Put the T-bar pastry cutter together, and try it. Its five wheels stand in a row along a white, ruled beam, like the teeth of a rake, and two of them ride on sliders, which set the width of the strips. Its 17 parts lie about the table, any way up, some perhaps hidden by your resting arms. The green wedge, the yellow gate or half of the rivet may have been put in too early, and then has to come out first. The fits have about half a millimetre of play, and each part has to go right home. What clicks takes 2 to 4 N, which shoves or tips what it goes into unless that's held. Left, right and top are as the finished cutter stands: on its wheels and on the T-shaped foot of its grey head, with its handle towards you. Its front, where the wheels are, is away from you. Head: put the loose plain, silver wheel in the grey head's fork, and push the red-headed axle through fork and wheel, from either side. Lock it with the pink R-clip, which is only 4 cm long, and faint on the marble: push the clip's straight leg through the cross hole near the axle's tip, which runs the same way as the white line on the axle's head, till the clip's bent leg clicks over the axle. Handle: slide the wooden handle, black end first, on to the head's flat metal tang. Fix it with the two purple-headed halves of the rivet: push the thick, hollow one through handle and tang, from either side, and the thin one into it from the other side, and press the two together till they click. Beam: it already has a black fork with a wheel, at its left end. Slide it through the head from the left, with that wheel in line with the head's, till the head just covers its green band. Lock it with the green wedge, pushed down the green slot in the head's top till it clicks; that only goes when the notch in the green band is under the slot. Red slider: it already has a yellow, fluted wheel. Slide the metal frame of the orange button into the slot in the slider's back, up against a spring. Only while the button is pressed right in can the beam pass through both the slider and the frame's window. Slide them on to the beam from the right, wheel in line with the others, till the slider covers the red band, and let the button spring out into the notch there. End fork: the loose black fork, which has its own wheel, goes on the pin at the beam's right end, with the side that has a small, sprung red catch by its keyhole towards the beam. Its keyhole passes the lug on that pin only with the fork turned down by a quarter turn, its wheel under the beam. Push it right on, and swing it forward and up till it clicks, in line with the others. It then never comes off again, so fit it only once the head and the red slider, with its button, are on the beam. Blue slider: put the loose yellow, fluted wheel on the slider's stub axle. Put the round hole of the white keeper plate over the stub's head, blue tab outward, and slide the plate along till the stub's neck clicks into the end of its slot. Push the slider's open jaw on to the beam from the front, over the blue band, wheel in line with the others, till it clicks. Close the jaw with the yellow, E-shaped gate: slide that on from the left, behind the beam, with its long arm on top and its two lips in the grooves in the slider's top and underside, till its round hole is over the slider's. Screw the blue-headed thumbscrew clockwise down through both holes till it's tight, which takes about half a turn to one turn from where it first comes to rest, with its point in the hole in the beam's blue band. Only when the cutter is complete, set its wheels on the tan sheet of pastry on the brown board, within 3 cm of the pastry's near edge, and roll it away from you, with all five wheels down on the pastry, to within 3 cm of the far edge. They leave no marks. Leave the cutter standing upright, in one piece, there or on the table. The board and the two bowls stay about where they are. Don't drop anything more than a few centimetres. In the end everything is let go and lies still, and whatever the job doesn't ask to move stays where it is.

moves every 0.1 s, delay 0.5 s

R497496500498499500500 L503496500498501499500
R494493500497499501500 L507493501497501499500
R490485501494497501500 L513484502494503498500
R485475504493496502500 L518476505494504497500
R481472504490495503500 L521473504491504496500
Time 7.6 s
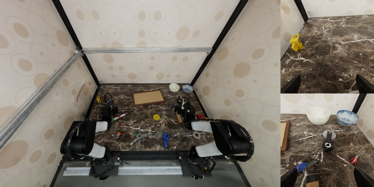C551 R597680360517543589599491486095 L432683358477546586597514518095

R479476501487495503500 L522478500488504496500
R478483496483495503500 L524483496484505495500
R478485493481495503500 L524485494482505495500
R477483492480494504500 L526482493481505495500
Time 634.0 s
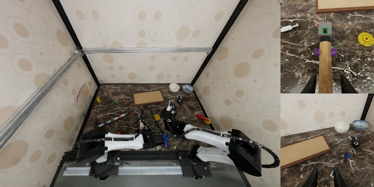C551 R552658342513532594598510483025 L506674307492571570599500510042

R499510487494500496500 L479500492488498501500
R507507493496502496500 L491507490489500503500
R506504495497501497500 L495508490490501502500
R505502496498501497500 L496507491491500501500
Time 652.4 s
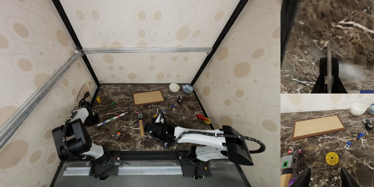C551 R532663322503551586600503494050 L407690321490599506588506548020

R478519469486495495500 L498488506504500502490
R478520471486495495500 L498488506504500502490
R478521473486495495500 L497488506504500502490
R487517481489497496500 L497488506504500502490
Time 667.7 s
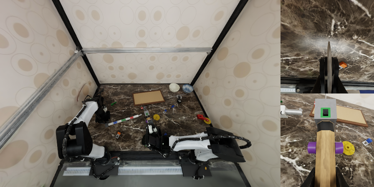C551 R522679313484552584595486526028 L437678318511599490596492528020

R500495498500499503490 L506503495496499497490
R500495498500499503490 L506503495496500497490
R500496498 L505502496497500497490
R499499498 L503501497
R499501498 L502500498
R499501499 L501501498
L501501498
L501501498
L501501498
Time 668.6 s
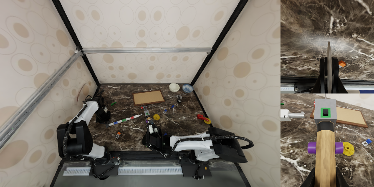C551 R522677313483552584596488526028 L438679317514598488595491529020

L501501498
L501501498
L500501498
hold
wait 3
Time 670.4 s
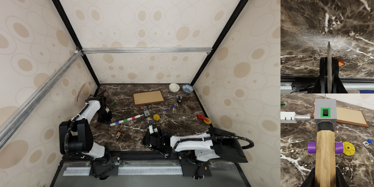C551 R522677312482552584596489527028 L441680318515598484596490528020

L501497504
L501497504
L500498503
hold
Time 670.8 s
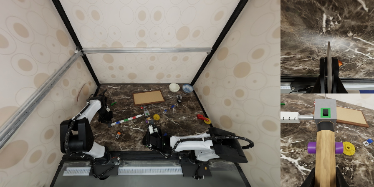C551 R522677312482552584596489527028 L442680318515598484595490528020

hold
hold
L503500500499500499490
L505500500
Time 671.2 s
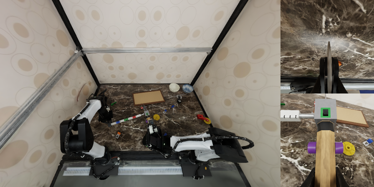C551 R522677312482552584596489527028 L442679319515598485595490528020

L505500500
L503500500
hold
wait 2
L502500501
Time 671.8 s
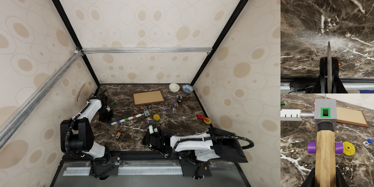C551 R522677312482552584596489527028 L443679319515598484595490528020

L503500501
L503500501
L502500501
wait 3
L503499502
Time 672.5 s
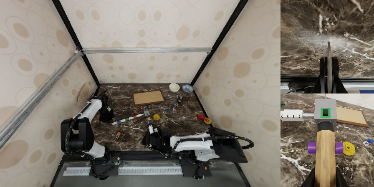C551 R522677312482552584596489527028 L444679319515597484595490528020

L506499502
L508499503
L508500502
L505500502
L506500502
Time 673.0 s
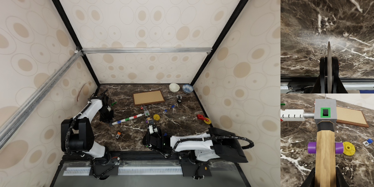C551 R522677312482552584596489527028 L444679319515597484595490529020

L506499503
L505500502
L503500502
hold
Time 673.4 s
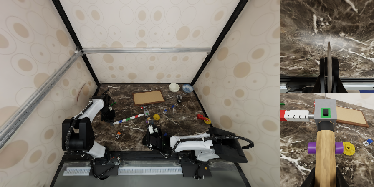C551 R522677312482552584596489527028 L447679320515597483595490528020

hold
hold
hold
L500500502
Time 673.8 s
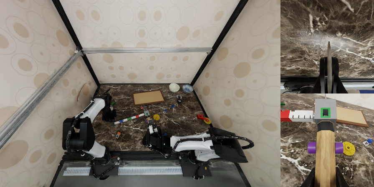C551 R522677312482552584596489527028 L448679320515597484595490528020

L501500502
L501500502
hold
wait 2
L502500502
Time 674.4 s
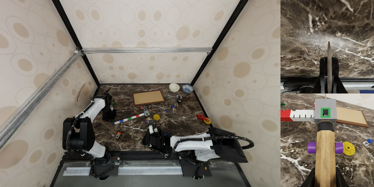C551 R522677312482552584596489527028 L449679320516597484595490529020

L504499502
L503499502
hold
hold
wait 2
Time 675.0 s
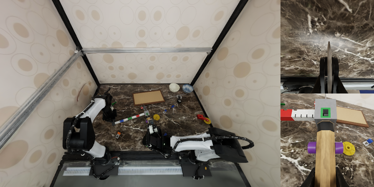C551 R522677312482552584596489527028 L450678321515597484595490528020

L502499501
L503498501499501500490
L503498501
L502499500
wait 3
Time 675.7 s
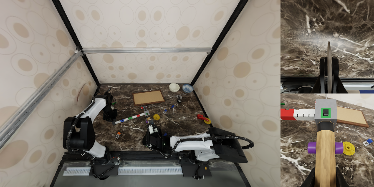C551 R522678312483552584596488527028 L450678321515597484595490528020

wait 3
L504499500
L509499501
L512498503
L514499504
L513499503
L511500502
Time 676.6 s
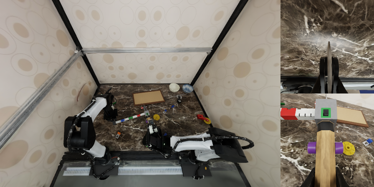C551 R522678312483552584596488527028 L451678321515597483595490528020

L510500502
L509500502
L509500502
L509500502
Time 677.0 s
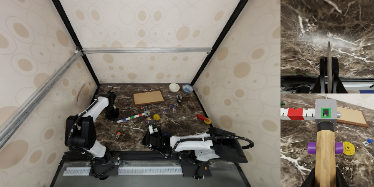C551 R522678312483552584596488527028 L455677323515597483596490527020

L507500502
L504501501
hold
hold
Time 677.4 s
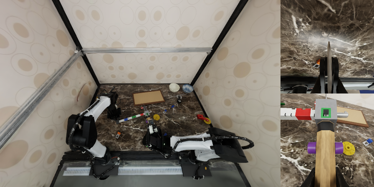C551 R522678312483552584596488527028 L458677323515597483596490528020

hold
L506500502
L512500503
L511499503
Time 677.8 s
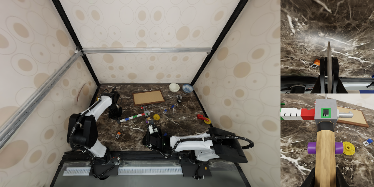C551 R522678312482552584596489527028 L459677324515597483596490528020

L511499503
L509499503
L510499503
L507500502
L506500501
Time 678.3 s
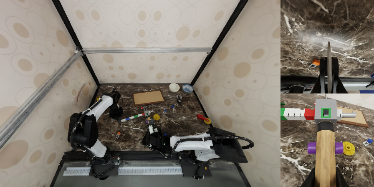C551 R522678312482552584596489527028 L462677324515597483596490528020

L507500501
L508499502
L509499503
L506500502
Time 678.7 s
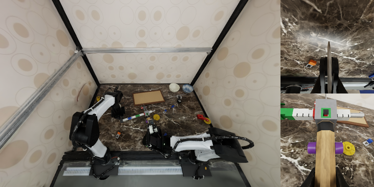C551 R522678312482552584596489527028 L465676325515597483596490528020

L503500501
hold
hold
hold
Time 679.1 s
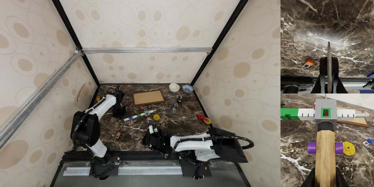C551 R522678312482552584596489527028 L467676326515597483596490528020

L504500501
L508499502
L512499504
L513499504
L508499502
L507499501
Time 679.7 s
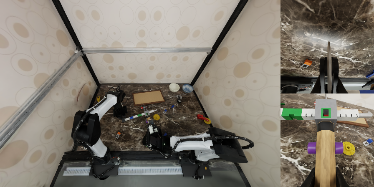C551 R522678312482552584596489527028 L468676326515597483595490528020

L506499501501500501490
L508499502
L508499503
L508500504
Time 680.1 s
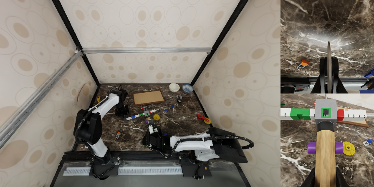C551 R522678312482552584596489527028 L472676328515597483596490527020

L508500503
L505500502
L502500501
hold
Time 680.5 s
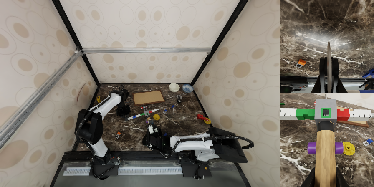C551 R522678312482552584596489527028 L474675328515598484595490528020

hold
hold
L502500501
L505500502
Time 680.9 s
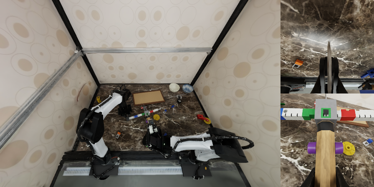C551 R522678312482552584596489527028 L476675329515598484596490528020

L506500503
L507500502
L506500502
L506500501
L506500502
L506500501
L504500501
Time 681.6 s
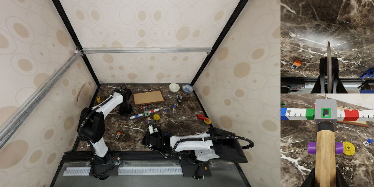C551 R522678312482552584596489527028 L478675330515598484596490527020

hold
hold
hold
hold
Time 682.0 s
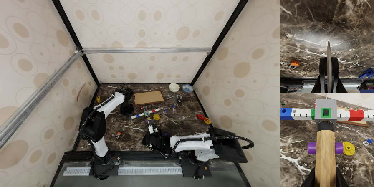C551 R522678312482552584596489527028 L480675330514598484596490527020

L501500500
L503500500
L503500500
hold
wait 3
